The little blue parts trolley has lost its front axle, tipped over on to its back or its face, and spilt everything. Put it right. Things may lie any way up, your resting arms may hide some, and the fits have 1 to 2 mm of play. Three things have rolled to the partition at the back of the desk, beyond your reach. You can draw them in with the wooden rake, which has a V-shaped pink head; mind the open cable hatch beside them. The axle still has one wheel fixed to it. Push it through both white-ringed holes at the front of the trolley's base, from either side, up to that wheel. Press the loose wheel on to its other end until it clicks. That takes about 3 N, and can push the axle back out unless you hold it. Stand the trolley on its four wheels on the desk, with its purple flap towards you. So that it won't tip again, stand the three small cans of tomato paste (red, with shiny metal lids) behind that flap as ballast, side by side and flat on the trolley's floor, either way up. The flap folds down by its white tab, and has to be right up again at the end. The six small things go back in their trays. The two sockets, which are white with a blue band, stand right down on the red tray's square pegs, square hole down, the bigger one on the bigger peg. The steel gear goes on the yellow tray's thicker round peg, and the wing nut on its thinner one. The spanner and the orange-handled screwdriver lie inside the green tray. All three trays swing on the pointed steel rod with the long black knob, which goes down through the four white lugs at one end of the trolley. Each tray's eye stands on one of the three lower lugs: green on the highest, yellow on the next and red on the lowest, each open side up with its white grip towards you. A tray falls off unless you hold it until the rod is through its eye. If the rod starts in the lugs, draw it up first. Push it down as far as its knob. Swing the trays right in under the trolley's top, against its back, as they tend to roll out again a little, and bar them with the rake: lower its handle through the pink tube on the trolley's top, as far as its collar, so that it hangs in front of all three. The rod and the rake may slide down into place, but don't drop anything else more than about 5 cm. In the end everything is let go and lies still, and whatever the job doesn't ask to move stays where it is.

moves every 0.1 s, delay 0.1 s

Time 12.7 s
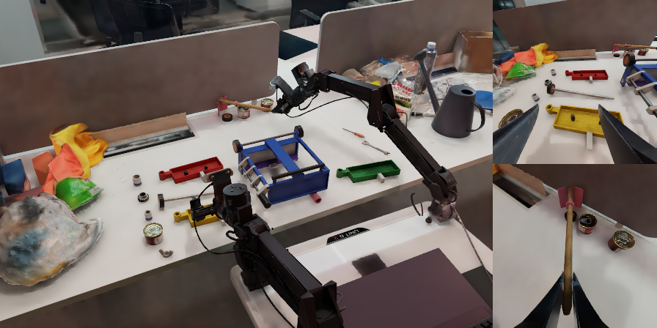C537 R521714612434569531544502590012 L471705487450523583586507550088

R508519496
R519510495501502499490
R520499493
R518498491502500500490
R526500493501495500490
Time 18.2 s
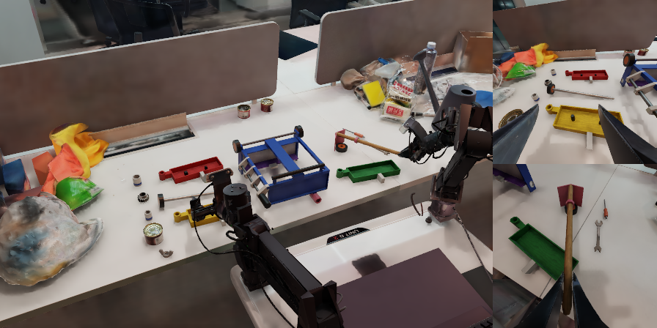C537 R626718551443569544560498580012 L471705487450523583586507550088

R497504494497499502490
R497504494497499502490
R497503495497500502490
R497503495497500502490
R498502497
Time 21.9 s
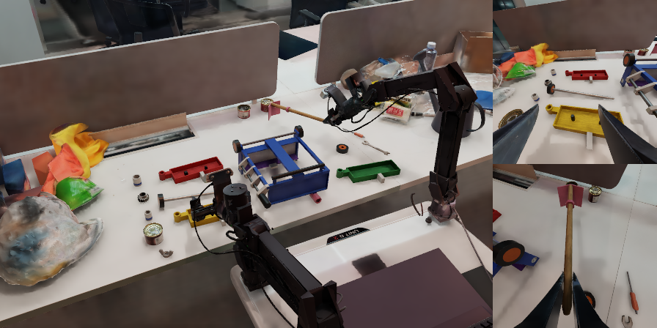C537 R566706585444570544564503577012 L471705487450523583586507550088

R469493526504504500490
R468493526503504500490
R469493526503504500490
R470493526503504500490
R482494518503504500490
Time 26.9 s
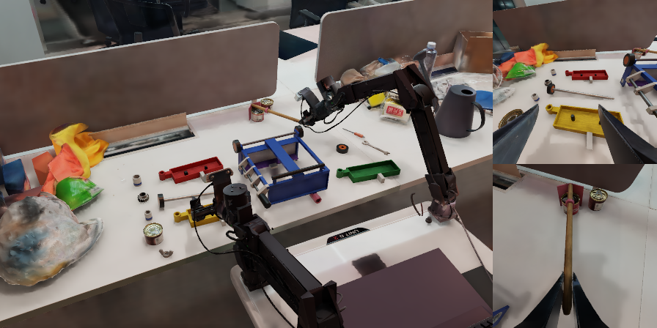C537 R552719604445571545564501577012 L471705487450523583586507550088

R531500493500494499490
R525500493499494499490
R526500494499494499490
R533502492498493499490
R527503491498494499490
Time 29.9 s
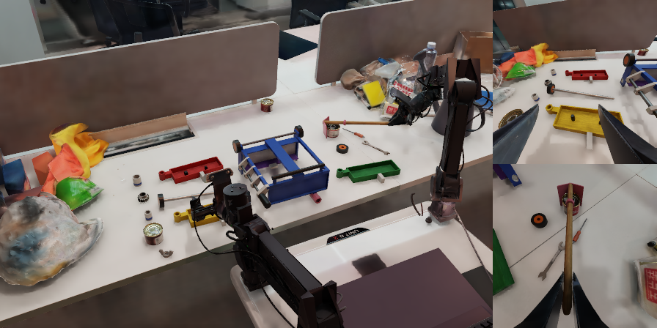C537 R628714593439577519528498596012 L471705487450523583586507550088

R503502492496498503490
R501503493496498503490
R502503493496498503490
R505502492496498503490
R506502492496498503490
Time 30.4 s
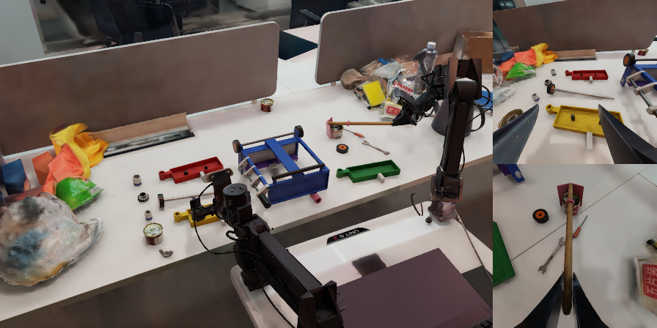C537 R631714592439577518525497597012 L471705487450523583586507550088

R503502492496499503490
R500503493496499503490
R498503494496499503490
R497503494496500503490
R497503494496500503490
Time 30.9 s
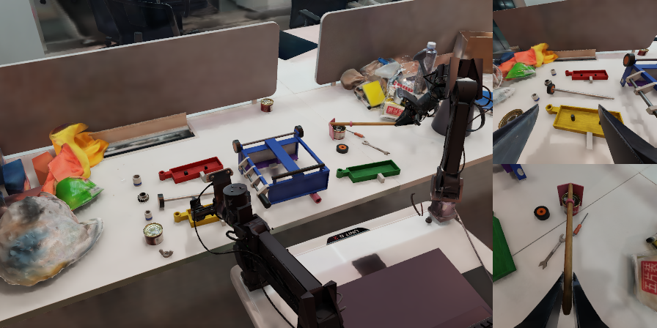C537 R633714592439577517524497597012 L471705487450523583586507550088

R497503494496500503490
R497502495496500503490
R498501496497500502490
R499500498
hold
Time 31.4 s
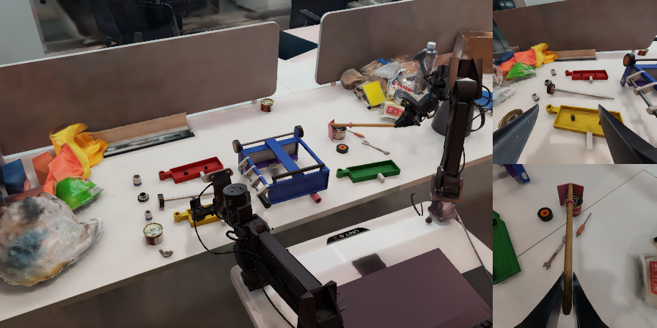C537 R632715590437576514524502597012 L471705487450523583586507550088

hold
hold
R495489502
R490478502
R487467503500501501490
R485461503500502501490
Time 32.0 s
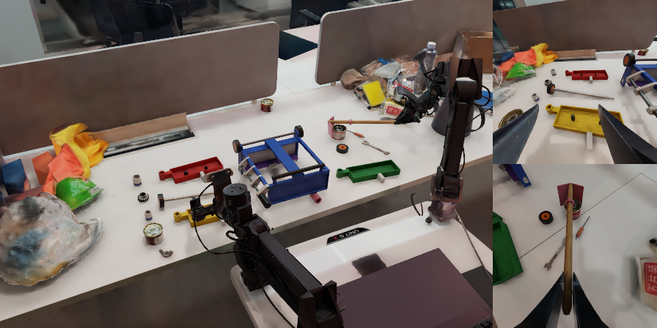C537 R630709591437576514524502597012 L471705487450523583586507550088

R478472509500504501490
R470485513500505502490
R465492518500506502490
R478494514501505501490
R480495516502505501490
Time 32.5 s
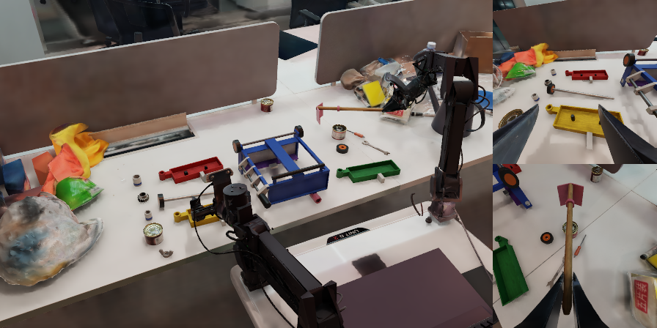C537 R617701596436575517528503596012 L471705487450523583586507550088

R475498518501505500490
R468497522502506500490
R477498515502504500490
R480498516502505500490
R477499520502506500490
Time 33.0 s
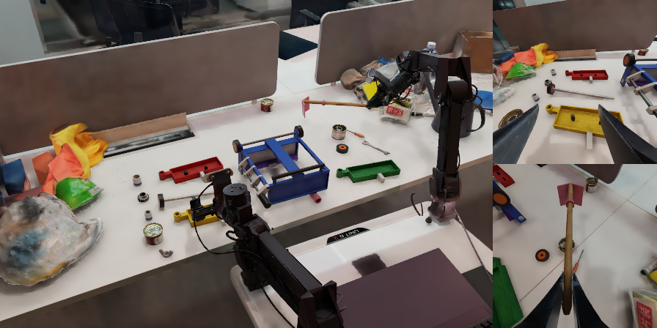C537 R607700602436574521534503594012 L471705487450523583586507550088

R468499524502506501490
R477498516502503501490
R479498517502504500490
R476499520502505500490
R468499524503506500490
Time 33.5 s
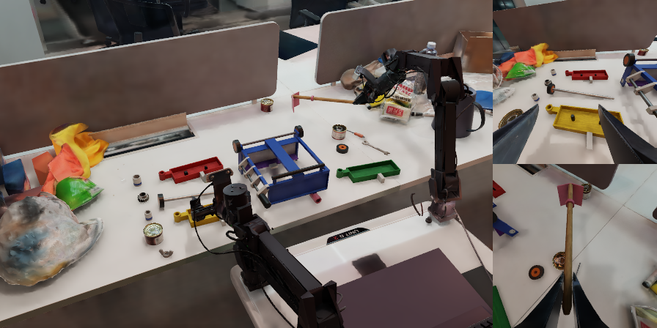C537 R594701610437573525539503592012 L471705487450523583586507550088

R477498516502504501490
R479498518503505501490
R475498521503506501490
R469499525503506501490
R476498516503504501490
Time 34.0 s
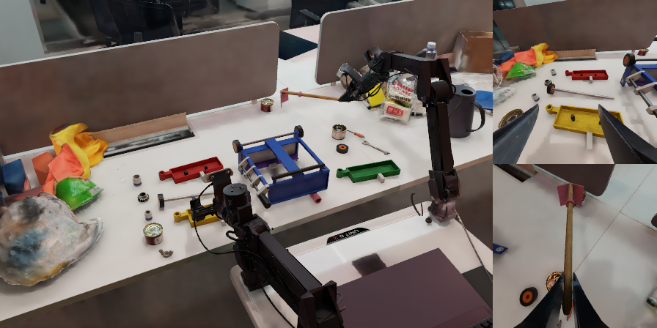C537 R581702617437572528544503590012 L471705487450523583586507550088

R478498517503505501490
R475498522503506501490
R472500524504506501490
R477499515503504501490
R482499514503504501490
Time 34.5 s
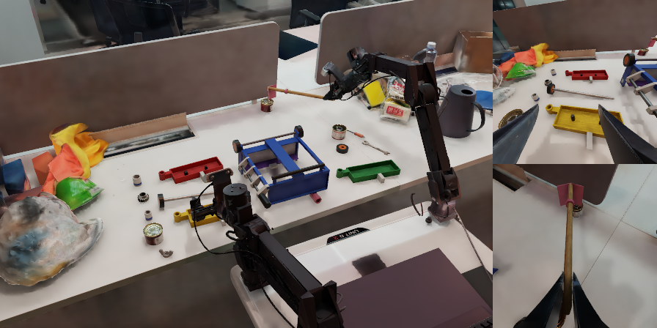C537 R569705622438572531548503588012 L471705487450523583586507550088

R484499515503505501490
R487501515503505500490
R489500513503504500490
R489497511504503501490
R491497509504503501490
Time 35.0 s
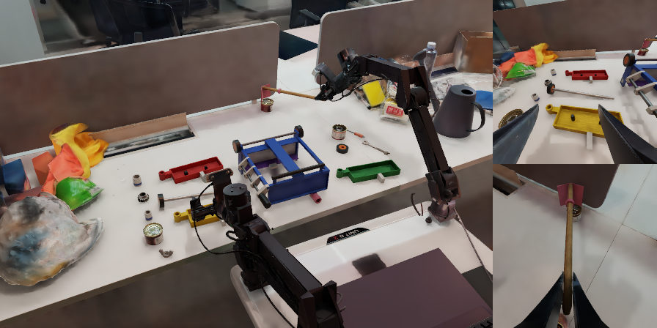C537 R564707626439571534551503586012 L471705487450523583586507550088

R492497510504503501490
R493496510504503501490
R492496510504503501490
R493495510504503500490
R495495508503502500490
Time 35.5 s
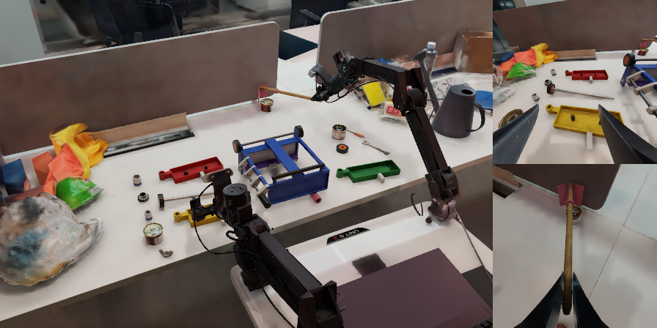C537 R560708628439571536553503585012 L471705487450523583586507550088

R498495506503502500490
R500495505503502500490
R500495505503502500490
R499495505503502500490
R499494505503502500490
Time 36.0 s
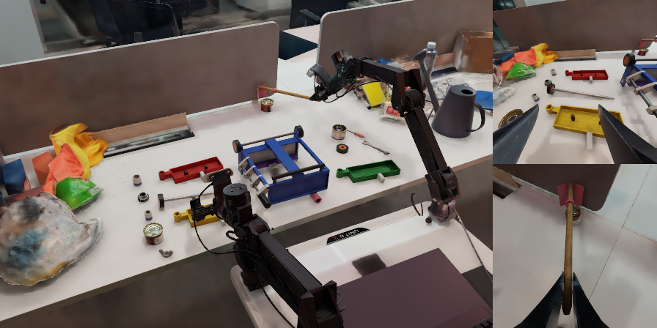C537 R560708629440571536554502584012 L471705487450523583586507550088

R499495504
R499496503
R500496502
R500497501
R500498500
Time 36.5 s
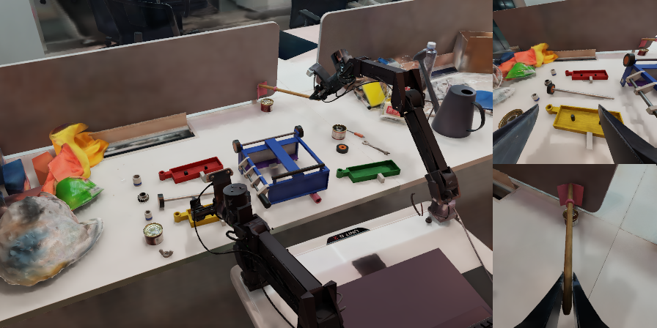C537 R560707630440570538555501584012 L471705487450523583586507550088

R500497500
R500498500
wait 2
R500508499
R499517499500499501490
R499524500
R499524500
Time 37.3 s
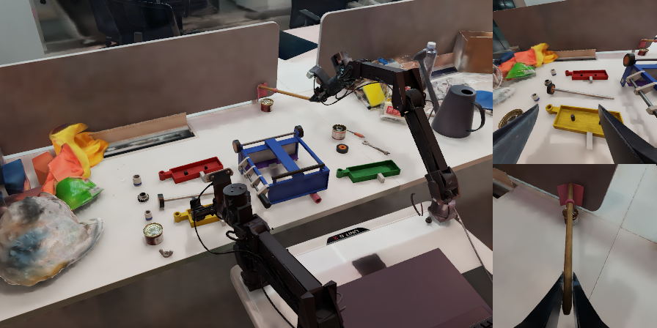C537 R560711629440570539555501584012 L471705487450523583586507550088

R499524501
R499526500
R506520496
R514514491
R519505486
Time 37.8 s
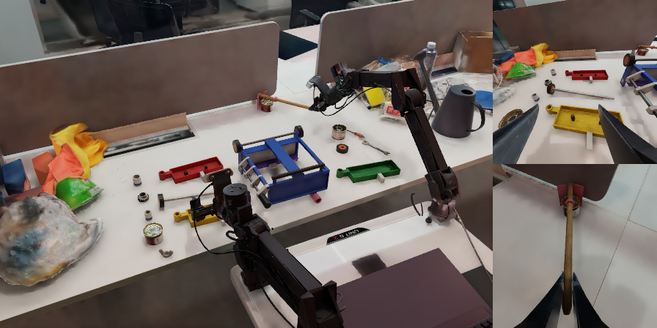C537 R561721627439570538554502584012 L471705487450523583586507550088

R524498486
R528500483
R530501481
R523502486
R523501486
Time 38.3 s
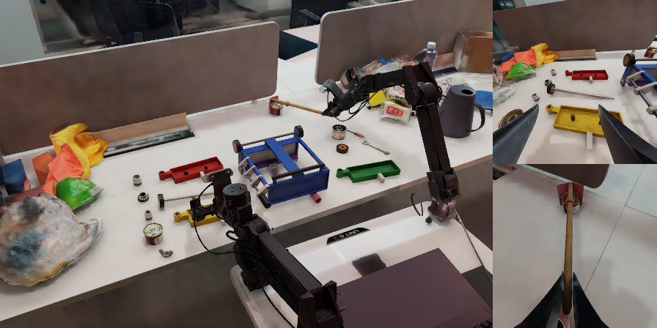C537 R574720620440570539555501583012 L471705487450523583586507550088

R527502482
R522502483
R524502484
R527503482
R522503483
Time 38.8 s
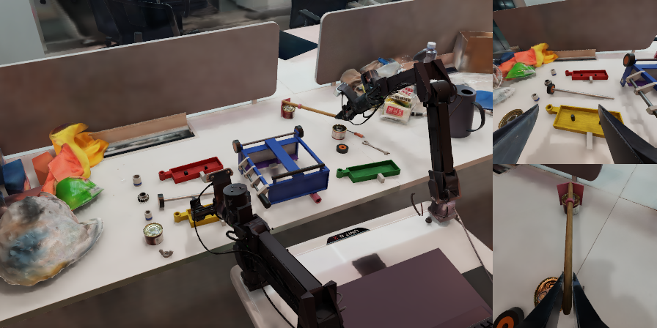C537 R586719612439569539555501584012 L471705487450523583586507550088

R524503484
R527503481
R521503483499498500490
R524503483
R525504481
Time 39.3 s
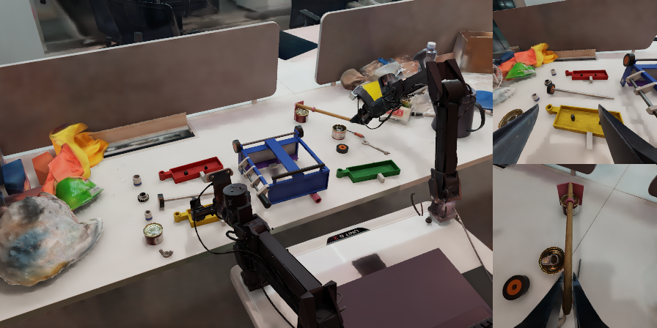C537 R598719605440569540555500583012 L471705487450523583586507550088

R521505480
R519505484
R515505485
R512504486
R510505488
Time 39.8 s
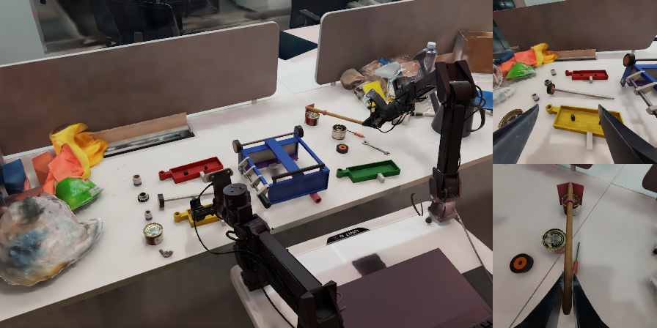C537 R607719600440569540555499583012 L471705487450523583586507550088

R507505489498498501490
R506505490497498501490
R505504491497499501490
R505504491497499501490
R505505490
